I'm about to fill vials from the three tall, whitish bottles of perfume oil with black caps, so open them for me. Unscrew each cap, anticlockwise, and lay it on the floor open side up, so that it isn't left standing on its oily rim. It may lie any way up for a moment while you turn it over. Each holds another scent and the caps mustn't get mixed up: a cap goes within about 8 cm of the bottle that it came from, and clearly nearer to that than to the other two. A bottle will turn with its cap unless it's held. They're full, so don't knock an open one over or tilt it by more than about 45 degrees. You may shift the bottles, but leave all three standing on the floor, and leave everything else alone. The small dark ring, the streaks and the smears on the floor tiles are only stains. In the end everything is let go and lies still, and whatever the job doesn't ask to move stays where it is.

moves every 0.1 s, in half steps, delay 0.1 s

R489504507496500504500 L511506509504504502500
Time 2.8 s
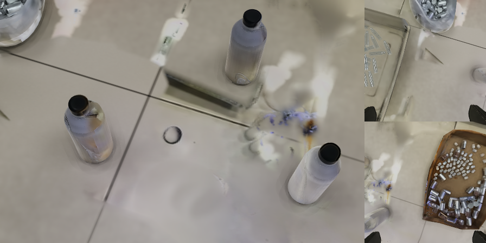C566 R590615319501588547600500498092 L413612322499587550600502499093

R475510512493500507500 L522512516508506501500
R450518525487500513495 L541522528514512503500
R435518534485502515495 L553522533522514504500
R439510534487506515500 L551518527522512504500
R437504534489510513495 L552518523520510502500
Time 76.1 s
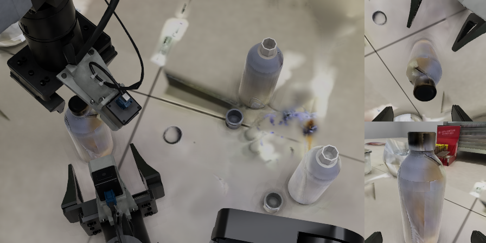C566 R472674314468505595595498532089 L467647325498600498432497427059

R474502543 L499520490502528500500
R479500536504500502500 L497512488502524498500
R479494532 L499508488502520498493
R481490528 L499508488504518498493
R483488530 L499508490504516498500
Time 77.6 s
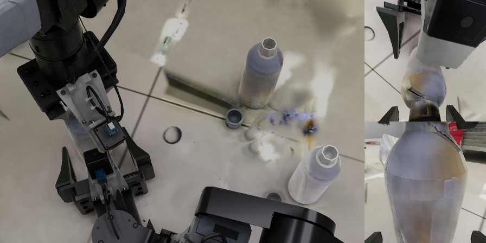C566 R468678323468504595595498532089 L467655324498600497417497444048

R491490513 L499494494
R495496507 L498498496
R496498502
hold
hold
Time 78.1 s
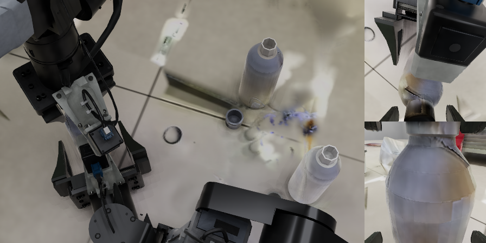C566 R466677324467503594594497533089 L466655323499600498417498444048

hold
hold
R502500500500500500460 L500500500500500500460
R502500500500500500460 L500500500500500500460
R502500500500500500460 L500500500500500500474
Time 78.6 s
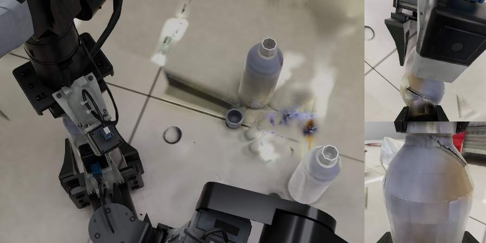C566 R466676324467503594594497533061 L466655324499600499417498444026

R502500500500500500460 L500500500498500500474
R504500502500500500460 L500500500498500500474
R504500502500500500460
hold
hold
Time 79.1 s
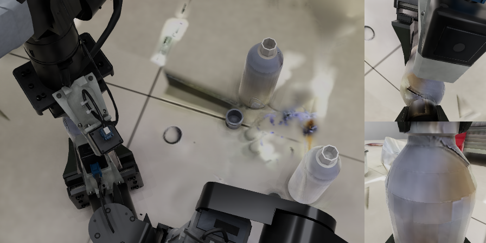C566 R466676324466503594594497534054 L466655324499600499417498444026

hold
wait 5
L502500502500454500490
L502498500500408500490
L502498500500366500490
L502496500500344500490
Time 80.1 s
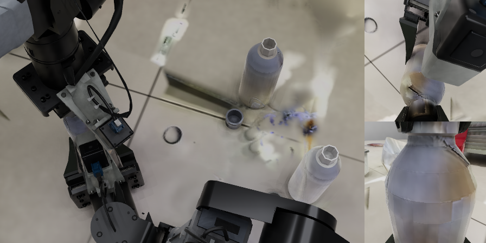C566 R466676325466503594594497534054 L466654324499600499430498428026

L502496500500334500490
L502494500500332500490
L502494502500330500490
L502494502500328500490
L502494502502328500490
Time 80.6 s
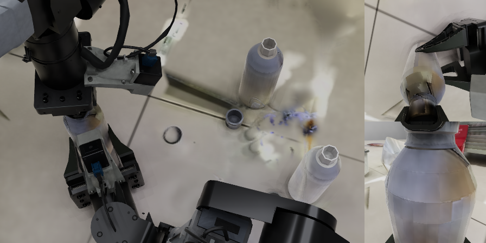C566 R466676325466503594594497534054 L466654324499600498519499402026

L502496502500328500490
L500486500500374500490
L498478500500420502490
L500468502500458502490
L500466502500476502490
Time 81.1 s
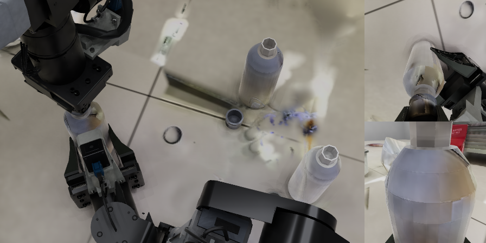C566 R466677325466503594594498534054 L467650324500600498582499443026

L500482504500486502490
L500498504500490502490
L500508502498492502490
L498508502498494502490
L498508502498494502490
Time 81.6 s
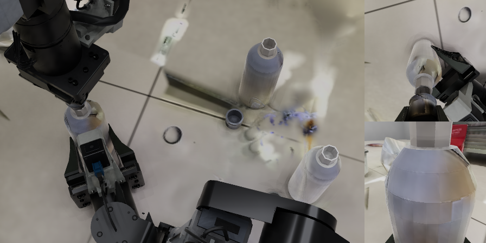C566 R466677325466503594594498534054 L467646324500600499585499448026

L500508502498494502490
L500508500
L498506500
hold
hold
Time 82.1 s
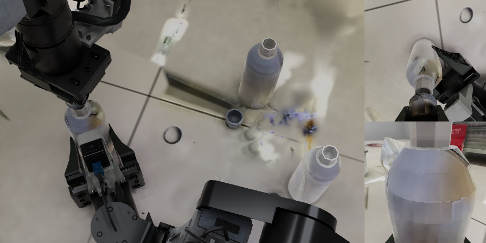C566 R466677325466503594594498534054 L467647324500600498587499450026

hold
R498500498500500500514
R498500498500500500506
hold
R494490501501498506500
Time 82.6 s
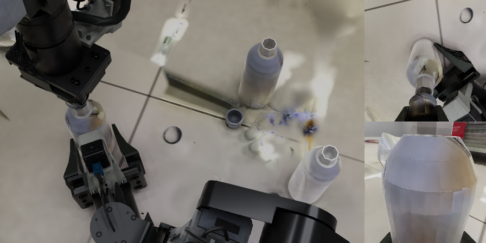C566 R467678325468504595594495533061 L467647324500600498587499450026

R494490501501498506500
R494490501501498506500
R494490501501498506500
R494492499501498506514
R494492499500498504514
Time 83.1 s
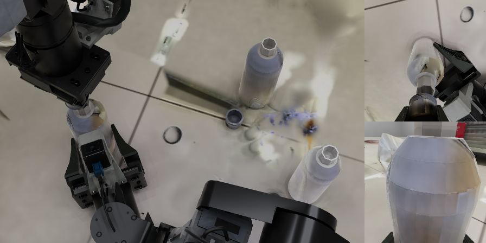C566 R467678325468504595594496532063 L467647324500600498587499450026

R494494501500498504507
R494494501
R494494501
R496496500
R499488492500500502510
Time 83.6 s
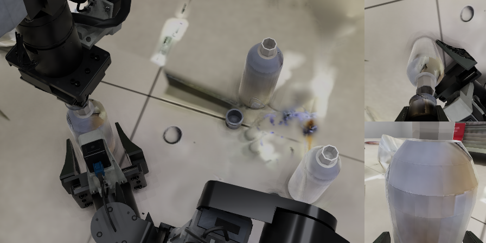C566 R467677325468504595595497532073 L467647324499600498587499450026

R500482482500500502510
R510466461498500502508 L500496500502500498490
R516450438 L498494498504500496490
R517454448 L500494498504500496490
R528454453494500505500 L500484498511498487490
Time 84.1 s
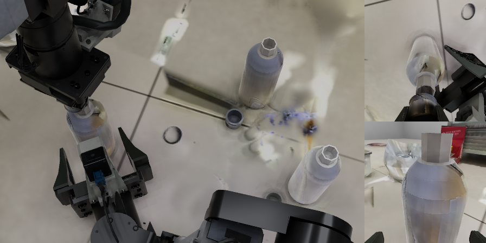C566 R467672319466503594594499535086 L466648323499600496587499450026

R542460454490498505500 L500476498518496478490
R540458456491498509500 L497472494518496476490
R536448460488494521500 L497468494521494468490
R541452468480490526500 L502470496526494461490
R540458478475486534500 L505472493528496457490
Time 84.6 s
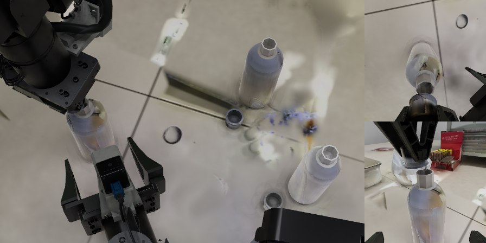C566 R474662311463507593593506537086 L466647322511599507588494452026

R533456483472482543500 L511470493530498455490
R525468488470480543500 L518474496530502455490
R527480493468480543500 L520478498530504457490
R526484498468482543500 L524480500530508459490
R524488496466480541500 L526478500530510459490
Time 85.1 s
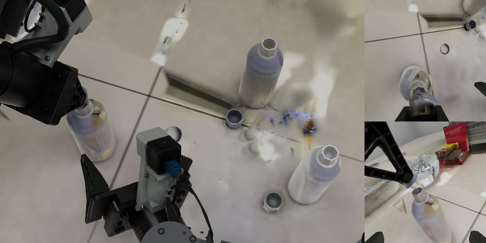C566 R480652309452510587583537542086 L468645323537588530585481451026

R520490494466480539500 L528476497530512461490
R519490492464480542500 L528474497532514461490
R519490490464480540500 L530472495533516463490
R519494488464480540500 L529472491533518465490
R517492488464482540496 L529470487533520467490
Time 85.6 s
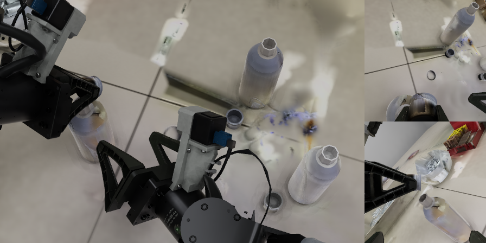C566 R484646309440512579564566539086 L473642325559566546576474440026

R517496486463480538500 L527470483535522467490
R517496486461480536500 L526468479535524469490
R517494484461480536500 L526468473535524471490
R514492483461480536500 L525468466536526473490
R514492483461478536500 L522468462536526475490
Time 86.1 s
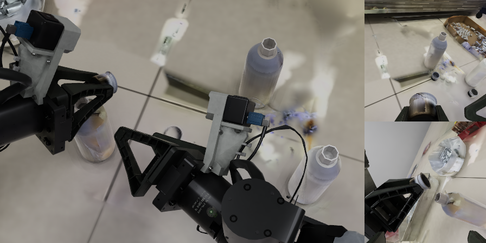C566 R488640308429509570539588527083 L478638323577538552562477425026

R514492483463478534500 L520470454536528477490
R512494483465478531500 L518474454532526481490
R508502483472482523500 L514480458525522486490
R509508485475484516500 L511480465521518490490
R509510487479488512500 L509480467519516490490
